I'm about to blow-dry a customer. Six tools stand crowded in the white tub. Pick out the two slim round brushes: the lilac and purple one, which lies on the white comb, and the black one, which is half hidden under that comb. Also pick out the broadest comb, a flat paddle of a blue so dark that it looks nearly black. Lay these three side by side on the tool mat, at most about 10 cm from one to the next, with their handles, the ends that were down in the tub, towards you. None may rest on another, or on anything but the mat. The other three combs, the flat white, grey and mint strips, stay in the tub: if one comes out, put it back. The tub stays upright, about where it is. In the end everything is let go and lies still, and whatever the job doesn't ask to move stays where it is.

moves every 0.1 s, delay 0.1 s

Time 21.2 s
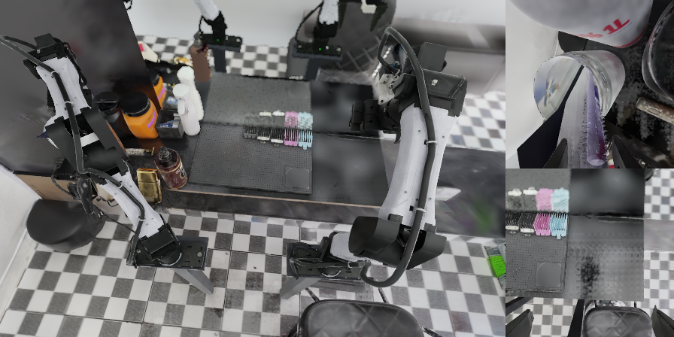C561 R576635358504589545600498495092 L372662383457590511588538528034

L497510502
L499508502
L501506501
L502504501
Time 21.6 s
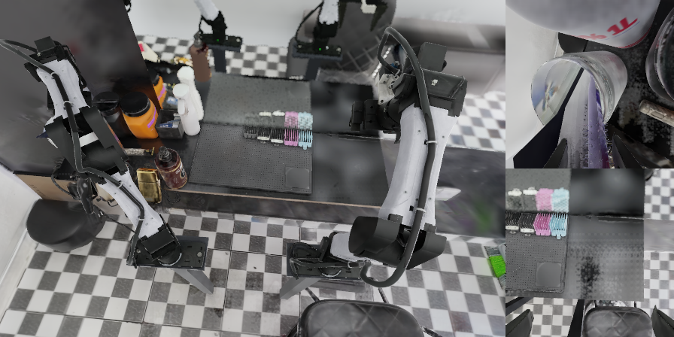C561 R576635358504589545600498495092 L371664384457590510588539528034

L502502501
L501501502
L501501502
L501501502
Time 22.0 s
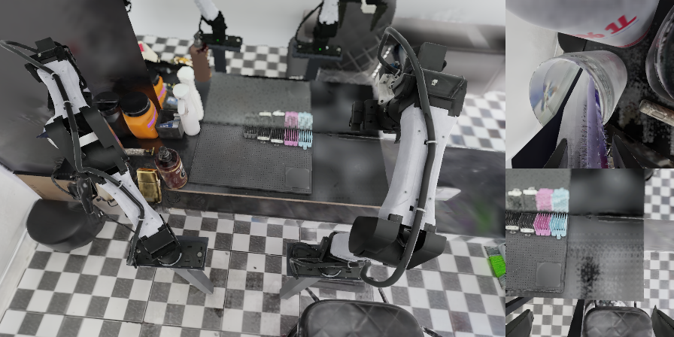C561 R576635358504589545600498495092 L371665383458590510588539528034

L501500502
L501500501
hold
hold
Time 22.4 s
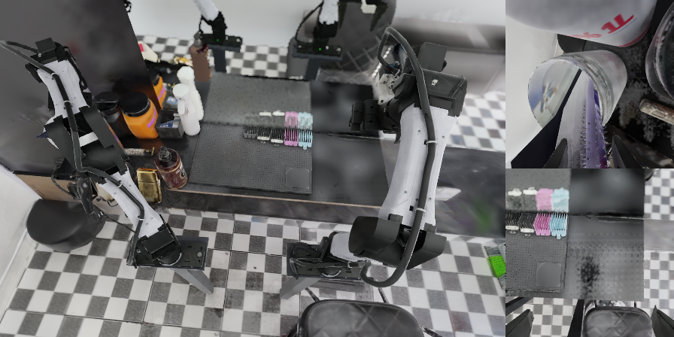C561 R576635358504589545600498495092 L371665384458590510589539526034

hold
R489502503504494500500 L500499501501499501466
R477505505509488499500 L500499500501499501466
R467506506512483499494 L500499500501499500486
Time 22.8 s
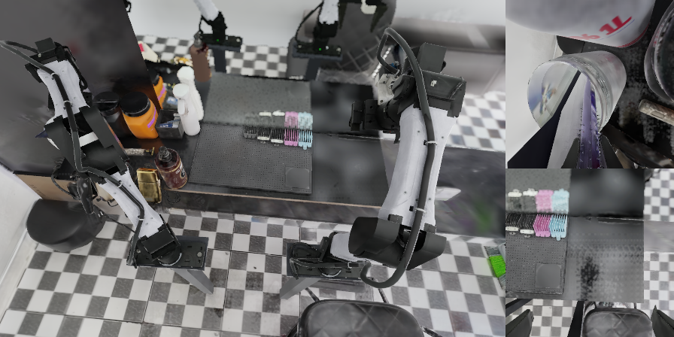C561 R576636359504588547600497496092 L371665384458590510589538526015

R461505504514481499494 L501499500501500500486
R460505504514480500494 L501492500501500500486
R460507504512480500500 L500485500
R460507504512479500495 L501473498
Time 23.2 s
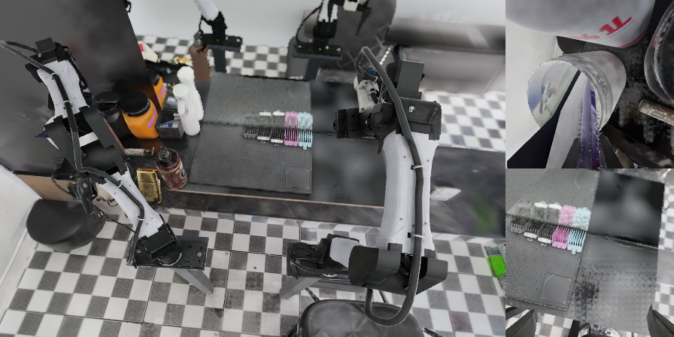C561 R565638361496579561599494513084 L371665384458590510589538526015

R460508505512479500500 L502464498502499502490
R462508503512480500495 L503459496504499503490
R463507503511481500500 L505456494505499503490
R471506500508484500500 L505463494504499503490
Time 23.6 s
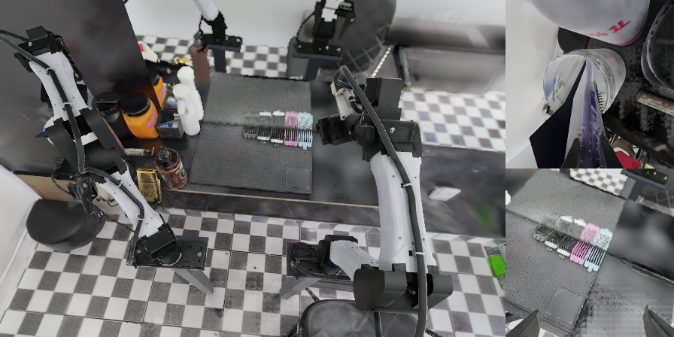C561 R553640364484570570594490531078 L372655382459590511589538526015

R473505500507485499500 L507459492507499505490
R473505502508485499500 L510456488508499505490
R472505502509485499500 L513451484508499506490
R472506501508485500493 L515441480512500507490
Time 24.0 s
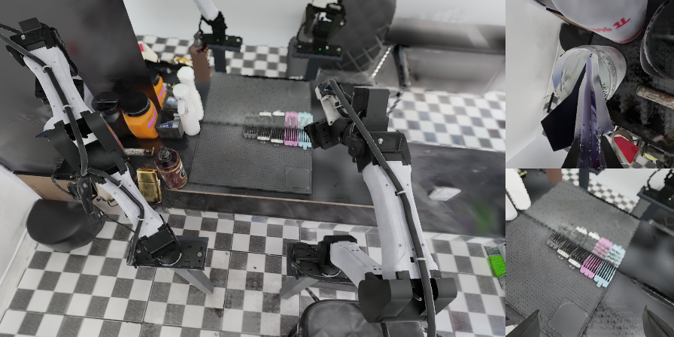C561 R545641365475563573589486543077 L374649380458590512589538527015

R472505500509485499493 L515437477515501508490
R472505500509485499500 L516440474515501508490
R472505499508485499500 L517448471514504505490
R473506500508485499500 L515457469513506503490
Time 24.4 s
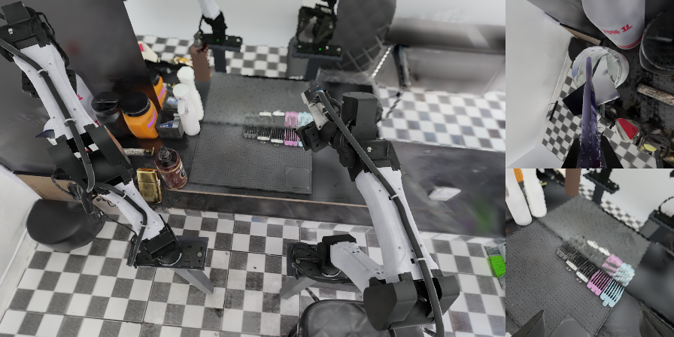C561 R537643367465556576583480553071 L378633374452584523586541532015

R472506500508485499500 L514462467512507502490
R480505498506489500500 L512473477508507501490
R479504497506488500493 L514473477509509500490
R477504499507487499493 L514475474510511499490
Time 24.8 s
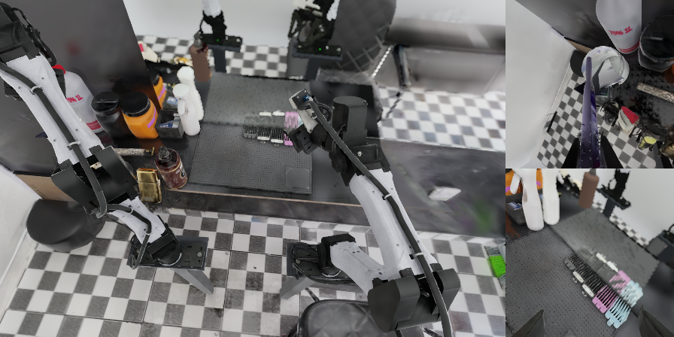C561 R531644368457550575576475560069 L380623365451580534586538533015

R473505499508485499500 L516471467512512499490
R480506498505489499500 L517473476510511500490
R476509499506487499500 L527476479510514497490
R470509501509484499500 L535482479509516493490
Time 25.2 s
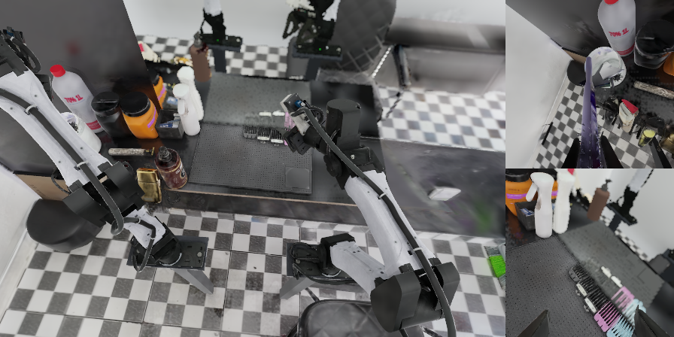C561 R525644368450543575569469565064 L382617355455577544589534531015

R474510499506486498500 L529484484508513495490
R474513498505486498493 L538486495508513494490
R472509500508485498493 L547492501507513492490
R474510499507485498500 L544496502505511491490
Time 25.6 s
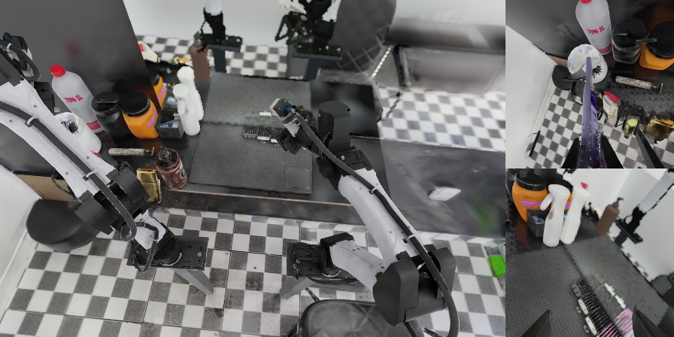C561 R517645370441536572561462569059 L389615350467579552594524524015

R474512498507485498500 L547500504505510490490
R473510498508485498500 L549506506504509488490
R472510497508484498500 L551509506503508487490
R472512497507484498494 L551509505503507486490
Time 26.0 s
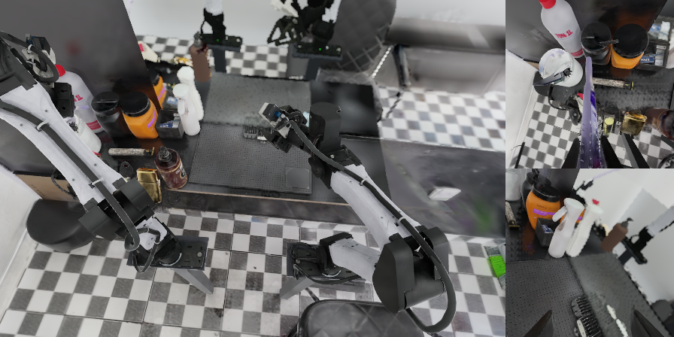C561 R510647371432530567551454572058 L401617353480580557598514515015

R472511497508484498494 L551509504503507485490
R472511497507484498500 L550509503502507484490
R472512496508484497500 L550509504501507483490
R472511497508484497500 L551509504500507482490
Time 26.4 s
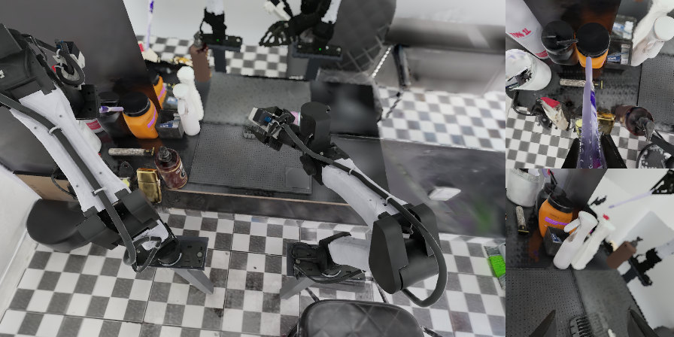C561 R502649373424524560541446574052 L415622356496582558600500506015

R473510496508484498500 L548508503500506482490
R472509497509484498493 L549508502498506482490
R470506497511483498493 L550508502497506481490
R472503497510484499500 L544506501497506482490
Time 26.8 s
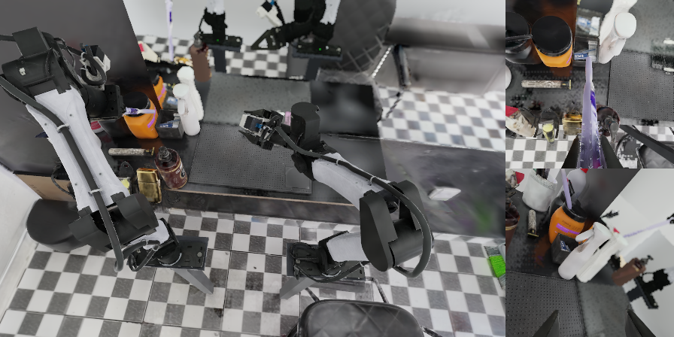C561 R494653373417521551530439574047 L428626359514582555599484499015

R481497497508488499500 L544507501495505481490
R488491497506492500500 L546508502494506480490
R492488497505495501500 L541508501493505482490
R493490498504496501500 L541509503494505482490
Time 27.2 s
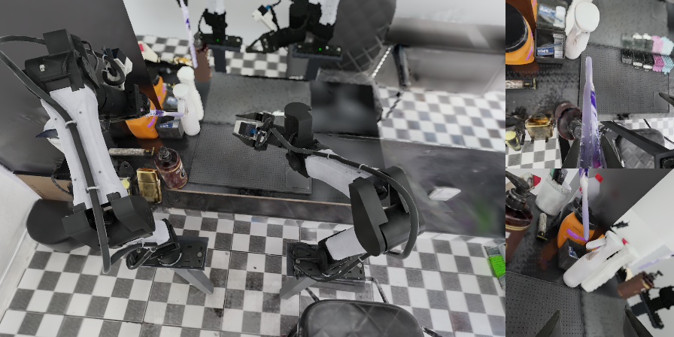C561 R490655373413520544522435573046 L440629361531581549594467494015

R494491498503497501500 L542510504495505482490
R494491499503497501500 L543509504495506482490
R495493499502497501500 L532504501496504486490
R497496500 L528502500497503488490
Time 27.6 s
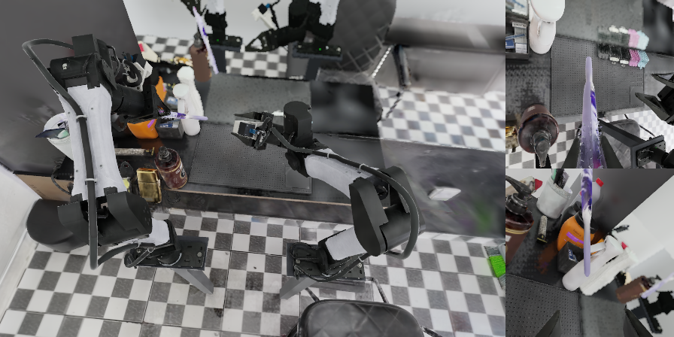C561 R489654372412519543521434572046 L451634363546578543588453491015

L526503501498503489490
L526504500498504489490
L523502498498503490490
L521500497498503491490
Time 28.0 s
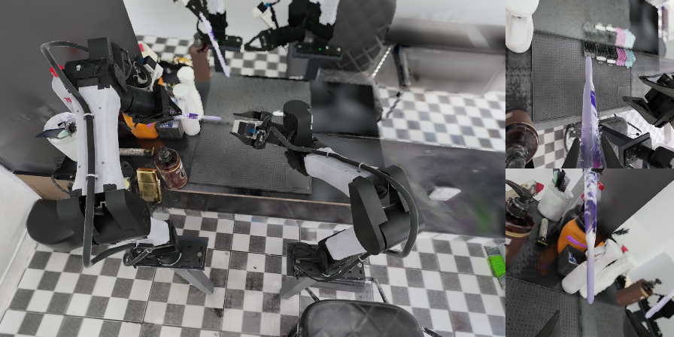C561 R489653372411518542520434572046 L457636365553574540583446490015

L519499497499503492490
L517498497499503493490
L516498497499503493490
L516498497500503493490
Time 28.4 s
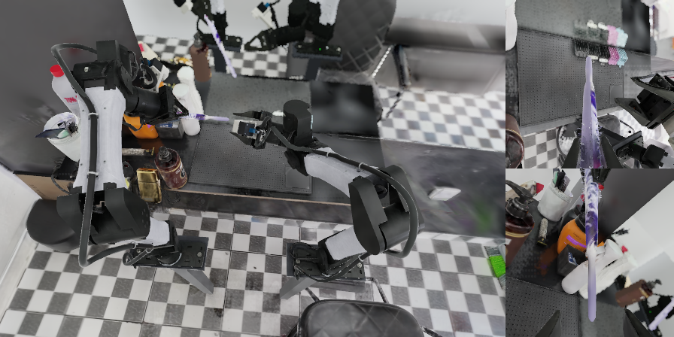C561 R489653372411518542520434572046 L460637366558572539580441490015

L515499497500503494490
L513498496499503495490
L510496496500502496490
L508496496500502497490
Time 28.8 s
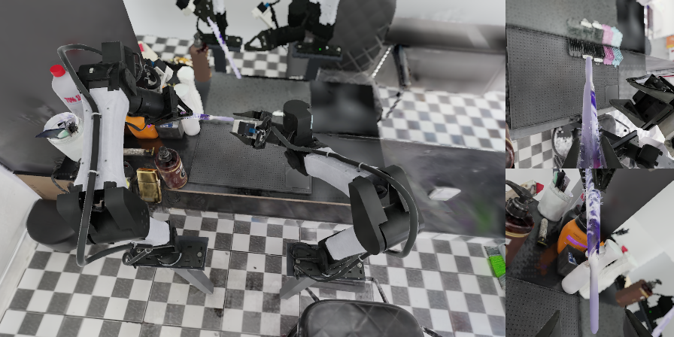C561 R489653372411518542520434572046 L462638366560570538578439489015

L507496496500502497490
L507496496501502497490
L507496496501502497490
L506497496
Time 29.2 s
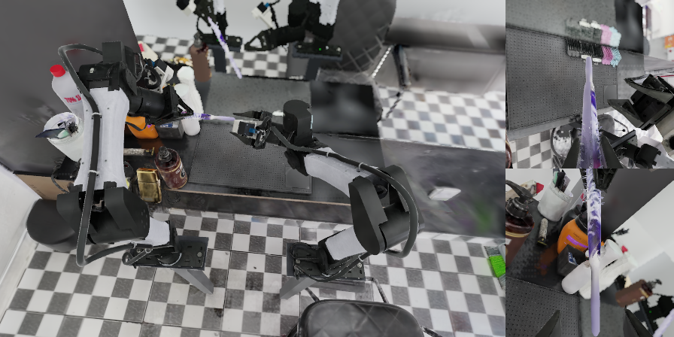C561 R489653372411518542520434572046 L463638366561570537578438489015

L504496497
L502497498
L501497498
L500498498
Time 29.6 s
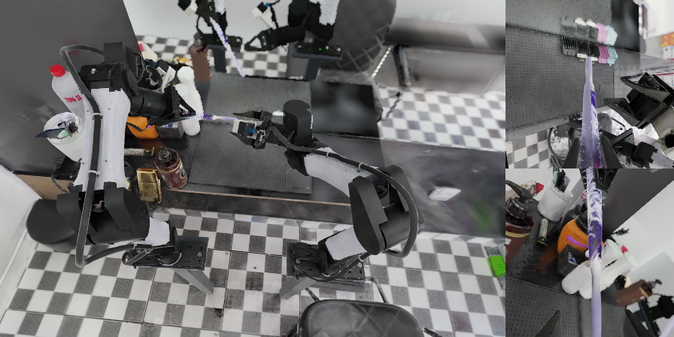C561 R489653372411518542520434572046 L464637366563569537576436488015

hold
hold
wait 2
R493502505501500500500
R486503510502499500500
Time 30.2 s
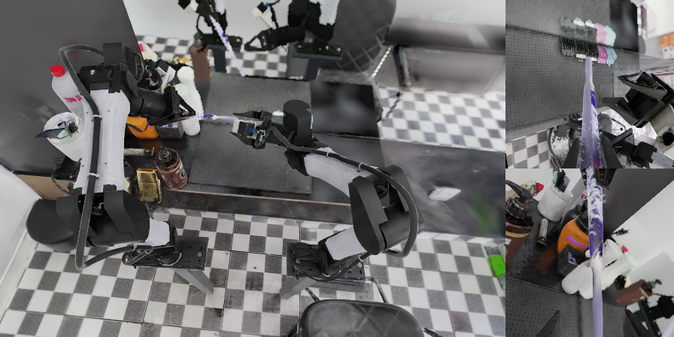C561 R488653372411518542520433572046 L464637365563568537576436488015

R481507514502499500492
R480508516502499499492
R481508517502499499492
R481507518
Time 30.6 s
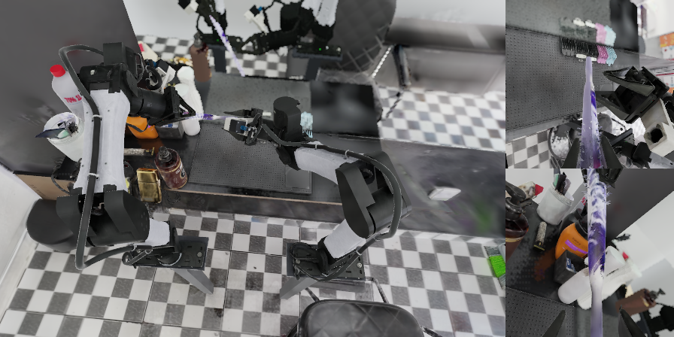C561 R481654376409516539518432571037 L464637365563568537576436488015

R489505512
R496504506
R500501503501502499466
R500500502501501499466
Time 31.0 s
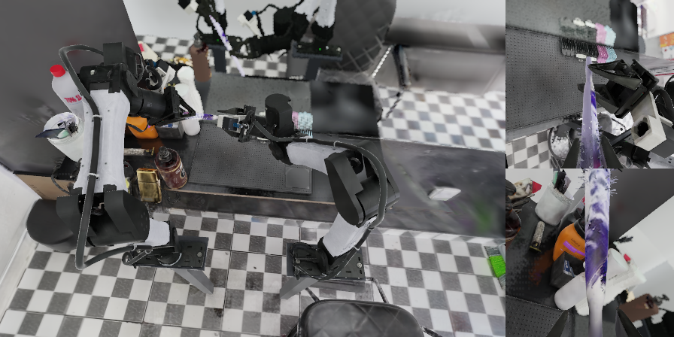C561 R477656379409516538517431571022 L464637365563568537576436488015

R501500502501501499490
R500501502501501499492
R500501502501501499492
R500501502500501499492
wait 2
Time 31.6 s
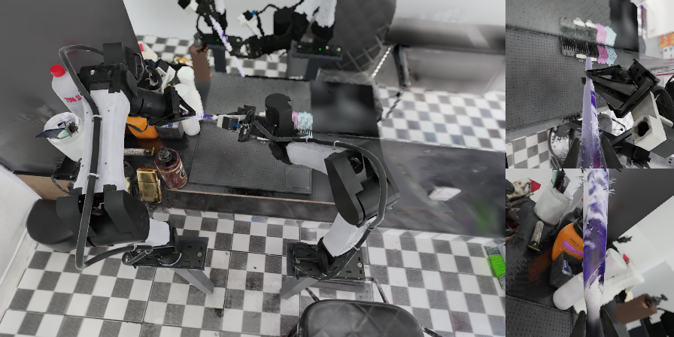C561 R477656379409516538517431570009 L464637365563568537576436488015

L500500500499500501520
L500500500499500501520
L500500500500500501515
hold
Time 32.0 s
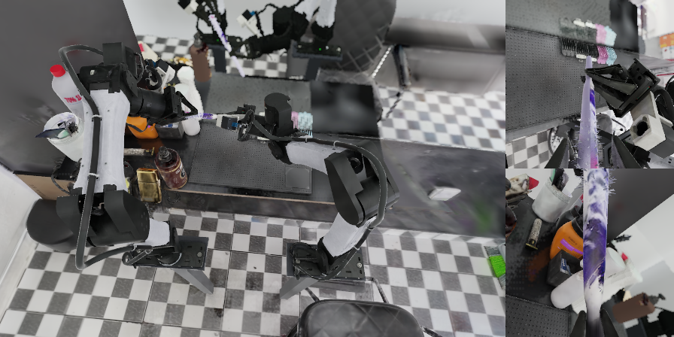C561 R477656380410517540517430569009 L464637365563568537576436488033

R500501498
R500501498
R500501498 L489491496
R501501498 L478481491500498501500
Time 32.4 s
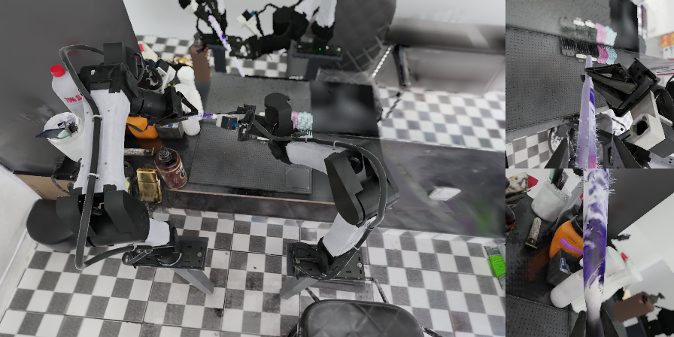C561 R477656380410517540517430569009 L464637364563569536576436488033

R501501498 L480480497503499501500
R503505498494505501492 L476485503506497503500
R505508497489511501492 L471492502505495505500
R507512496485516501492 L462498504505490508500
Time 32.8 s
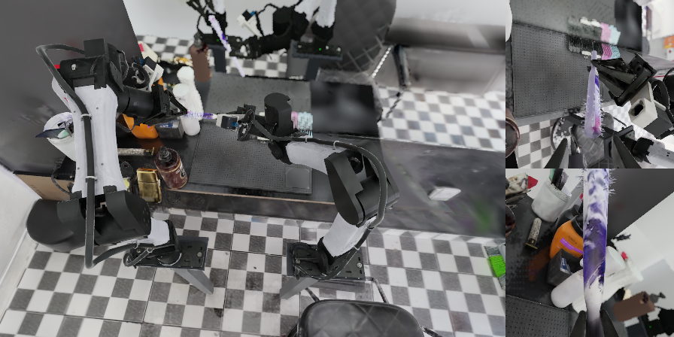C561 R477657380410518541518431570009 L458632361560570539578439491033

R510510495484520501492 L458504507506487512500
R512505497485521501492 L456509507506484514500
R513503499485523502492 L455513505505483515500
R512501501490517502492 L468512501501487510500
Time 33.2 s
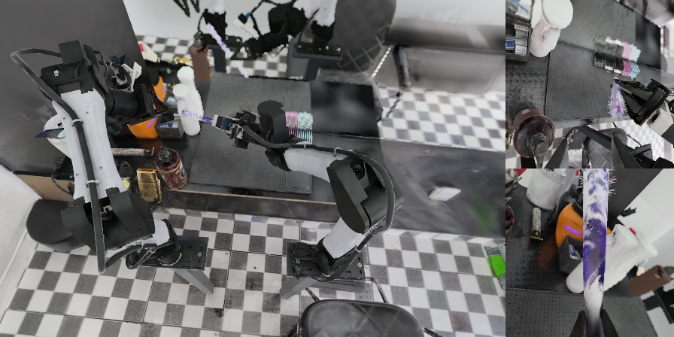C561 R478662379418528550528444578009 L445633364545573551586448498033

R513503500489518502492 L467514501500485510500
R514506498488519501492 L461515503502483511500
R510502497491515502492 L469512501501486508500
R511500498491516502492 L467512500501485509496
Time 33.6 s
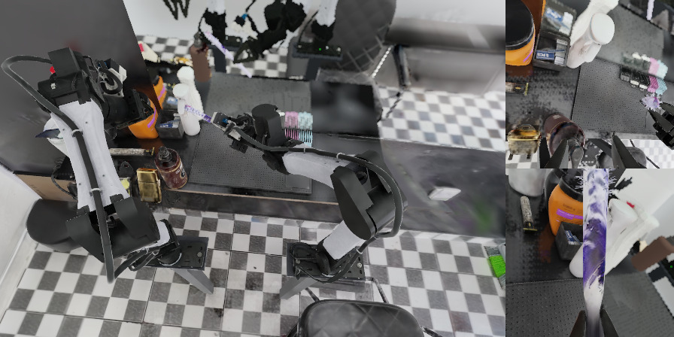C561 R480665379427536558540454579009 L435637365529576559591459508033

R513504498489518502492 L462514503502483510500
R510499499492514502492 L469512500501485508500
R510495500493516503492 L467514499500484508500
R511494500491518503492 L461514501502482510500
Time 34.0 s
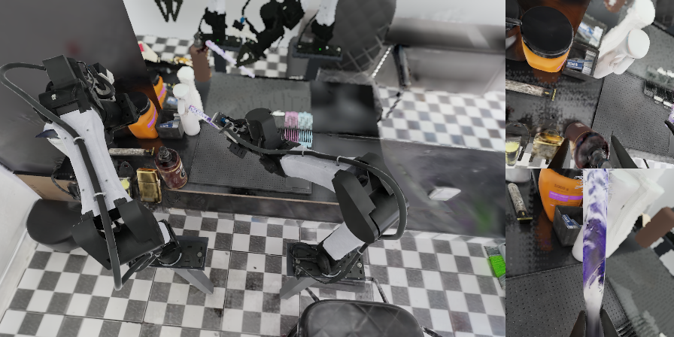C561 R482670378437546562550463578009 L426640366513576564593468519030

R507488501495515504492 L468511499501485508500
R507483504496516505492 L466513498500483508500
R508485504493518505492 L460513500502481510500
R506485503496515505492 L468512498501484508500
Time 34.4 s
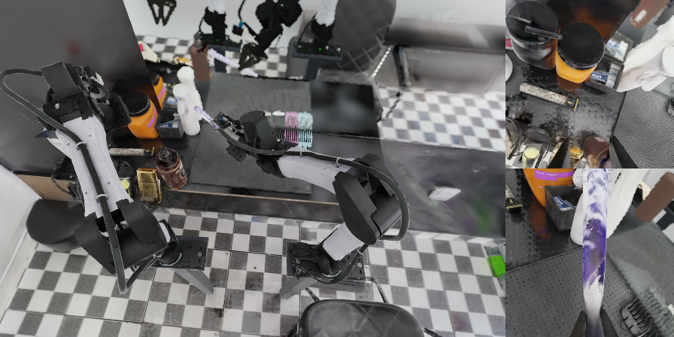C561 R484674377447556564559471575009 L417643368497574567592477530030

R506485504496516505492 L466514496501483508500
R507490503493518504492 L460513499503481511500
R506489503495515504492 L468511497502484508500
R505490505495516504492 L465514495500483508494
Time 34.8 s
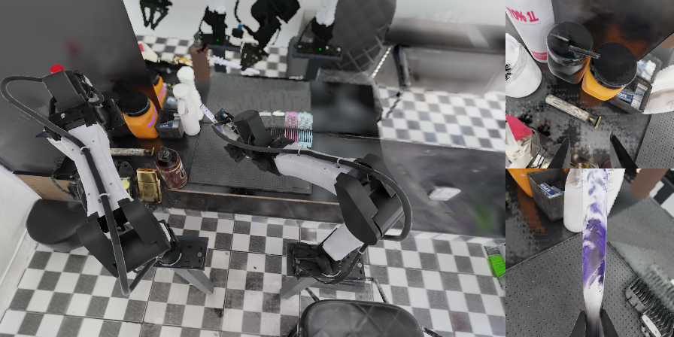C561 R486675376456563565570478568009 L407647370480570569590485542030

R507497503491518503492 L459513497502481510494
R504497504494515503492 L467511496501484508500
R504499504493516503492 L467516494500482507500
R506502502491518502492 L462518498502480510500
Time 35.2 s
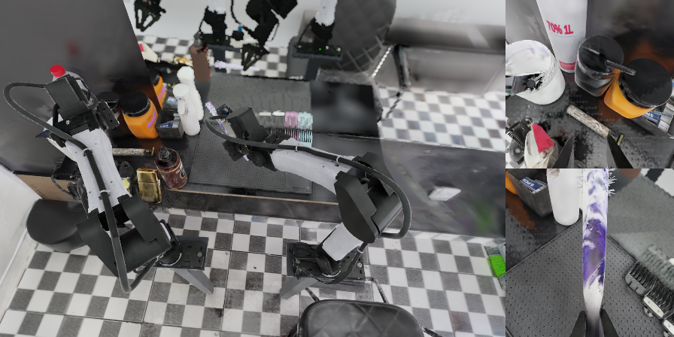C561 R488675376465569563579485560009 L399649371464564567584492553024

R506503502489520503492 L461522499502478511500
R506503503489522503492 L464527497500476511500
R506503503489523503492 L470528497500476511500
R505503503489523503492 L475526497501475512500
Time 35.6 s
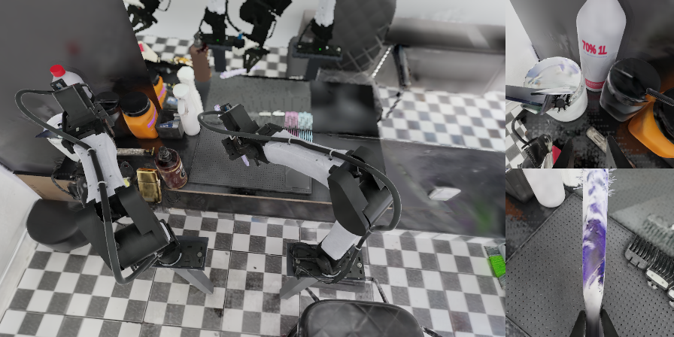C561 R491679374478580556588491547009 L388653373443554563574500567024

R505504503489523503492 L482521493500481507500
R504505504489523503492 L487516490498486503500
R502509505489523503492 L491508490499491501500
R501514506489523503492 L494505494500494501500
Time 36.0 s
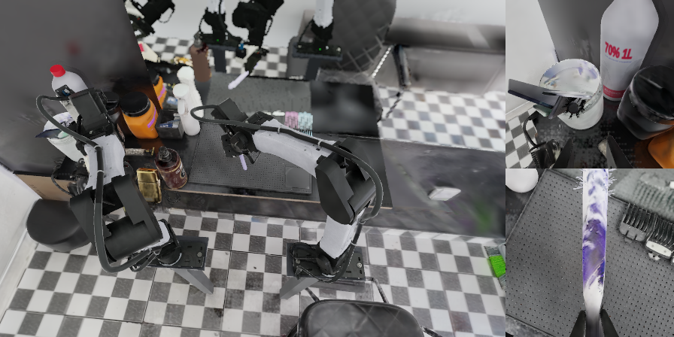C561 R492683373490589545596496529009 L384658374431548554564505577024

R499520508490522503492 L496506496500495500500
R497521508491519503492 L497506497500496500500
R497519507492516503492 L498506498
R498515507493514503492 L499505499
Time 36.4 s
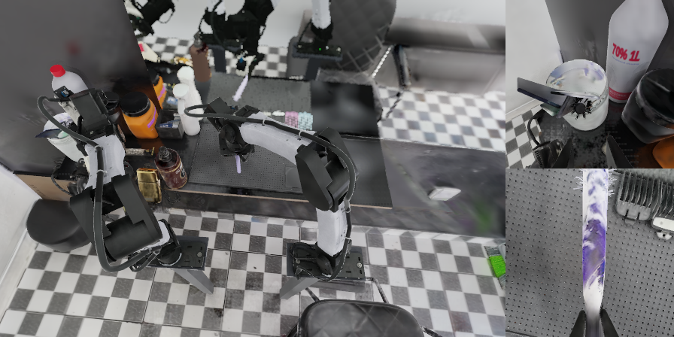C561 R491690374499594534599497511009 L383658373428548551560505579024

R499512508495512502492 L499503500
R500510508496510502492
R501509507497509501492
R502508506497508501492
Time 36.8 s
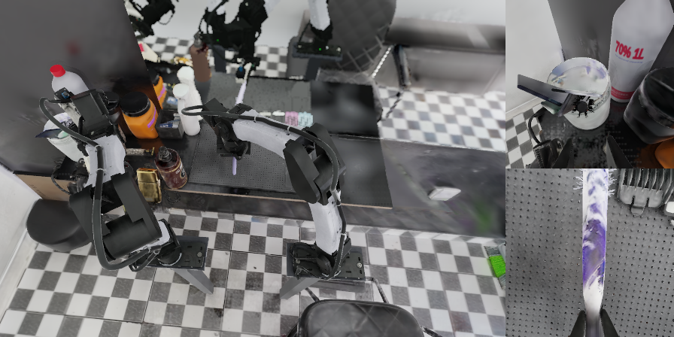C561 R490695374501596528600498502009 L383659372428548550559505580024

R502507507497508501492
R502508507497507501492
R503507507498506501492
R504504505498505501492
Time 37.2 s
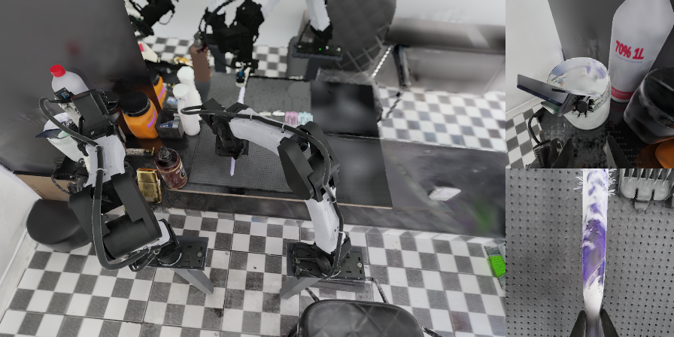C561 R489697375502597524600499496009 L383659373428548550559505580024

R504501505499504500492
R504500505500503500492
R504500505
R505501505
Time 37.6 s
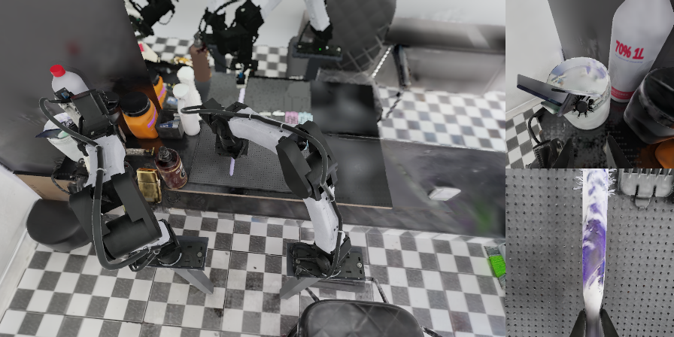C561 R489698375502597523600499494009 L383659373428548550559505580024

R504501504
R502501503
hold
hold
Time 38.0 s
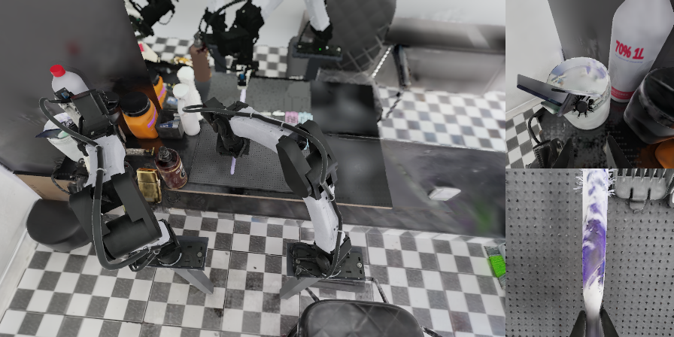C561 R490698376503597522600499493009 L383659373428548550559505580024

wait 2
R501505500 L496504501499504501500
R501510500 L491509502499508502500
R501515500 L489512504498508502500
R502520498 L490514506496507501500
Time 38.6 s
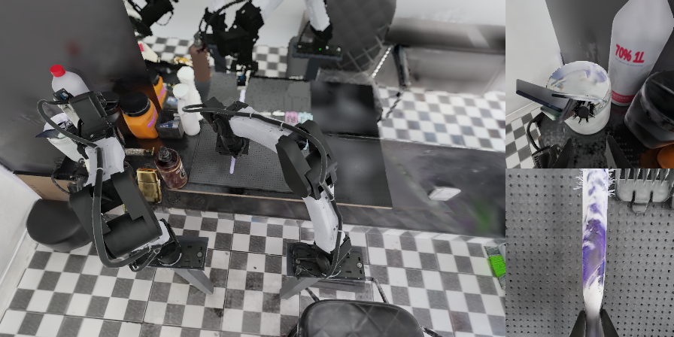C561 R489698377502597523600500492009 L381660373428546553561506579024

R504523495 L492511508497506500500
R505524494 L492508508498504500500
R505518495 L492504506
R505513495 L492502506
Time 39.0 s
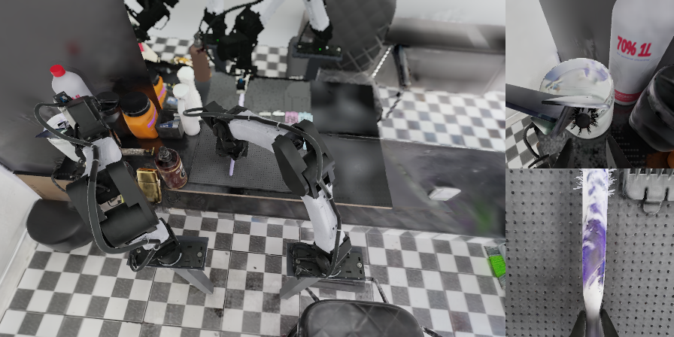C561 R489703377502597524600500492009 L378665375430547554564508576024

R504509495 L490499506
R504508495 L490498506
R504508495 L491496507
R504508495 L492493508
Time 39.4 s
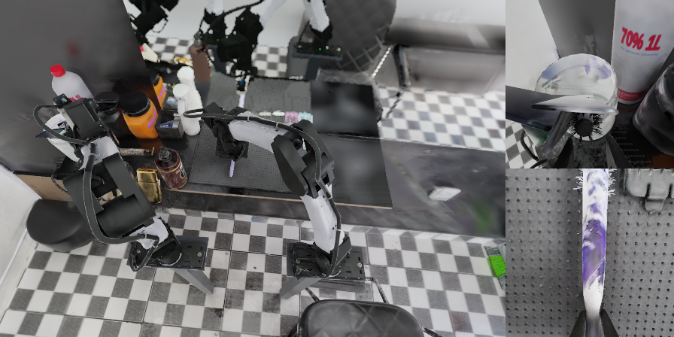C561 R489704377502597523600500492009 L376668375431549553565508576024

R503505496 L491492509502501502500
R502503498 L490491509503501502500
L490489509503501502500
L492487507503501502500
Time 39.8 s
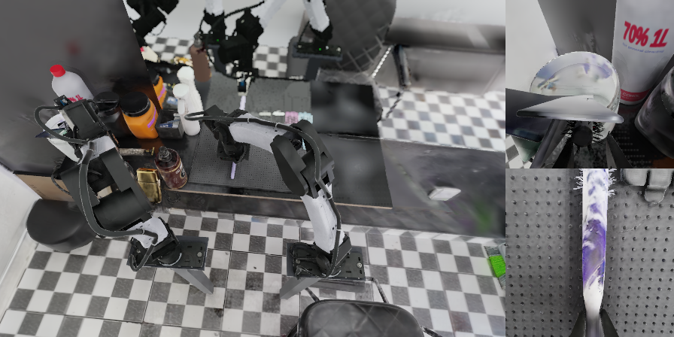C561 R490706376503597522600499492009 L374671376431549553565509576024

L494485507503501502500
L494483507503501502500
L494483506503501502500
L494484506503501502500
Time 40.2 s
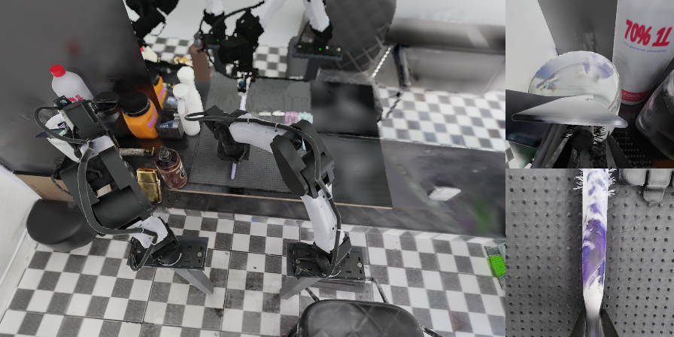C561 R490706376503597522600498492009 L373670377431549554565508575024

L496489504
L499494502
L499497501
hold
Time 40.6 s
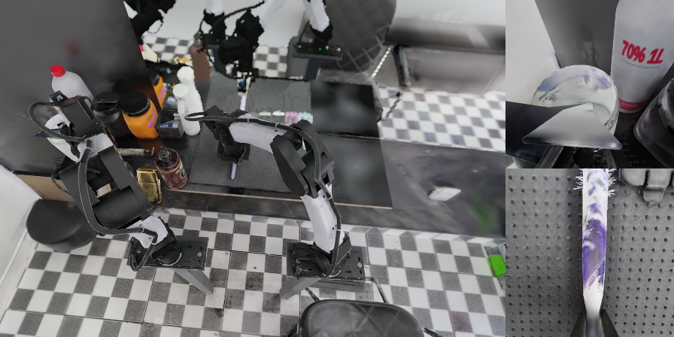C561 R490706376503597522600498492009 L372667378431547555566508575024

hold
hold
R500499500500500501514 L499501498500500500476
R499499500500500501511 L498500496500500500475
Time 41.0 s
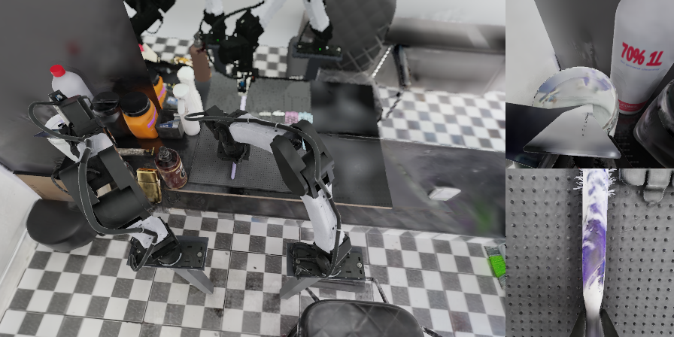C561 R490706376503597523600498492010 L372667378431546555566508575019

R500499500500500500508 L499501497500500500488
L500501497500500500488
L500501498499500500488
L500501498
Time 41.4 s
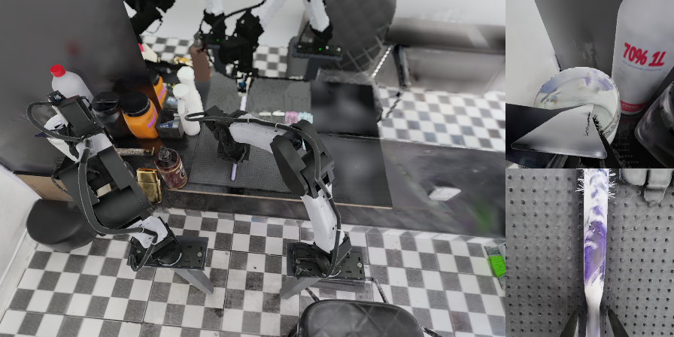C561 R490706376503597523600498492020 L372667378431547556566508575013

L500501498
L500501498
L500501498
L500500498
L500501498
L500500498
L500501498
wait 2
R499486500 L499495500499500497490
R499473500501499501500 L497490501497500495490
R495463503506497502500 L497482502497500494490
